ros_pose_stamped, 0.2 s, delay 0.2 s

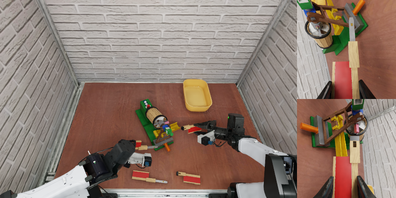R 302 -173 138, 42 83 -37, 57 7 82, 39. L 196 139 168, 71 -32 -63, -61 18 -77, 40. Camera -131 70 901, 63 0 -77, 0 -100 0
right_pose: {position: {x: 0.3022, y: -0.1733, z: 0.1383}, orientation: {x: -0.385, y: -0.732, z: -0.563, w: 0.008}}
right_gripper: {position: 0.0393}
left_pose: {position: {x: 0.1961, y: 0.1388, z: 0.1685}, orientation: {x: -0.524, y: 0.735, z: -0.371, w: 0.217}}
left_gripper: {position: 0.0396}

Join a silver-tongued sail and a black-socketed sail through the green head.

right_pose: {position: {x: 0.3116, y: -0.1696, z: 0.1516}, orientation: {x: -0.340, y: -0.737, z: -0.582, w: -0.034}}
right_gripper: {position: 0.0341}
left_pose: {position: {x: 0.2023, y: 0.1293, z: 0.2051}, orientation: {x: -0.545, y: 0.660, z: -0.459, w: 0.237}}
left_gripper: {position: 0.0342}
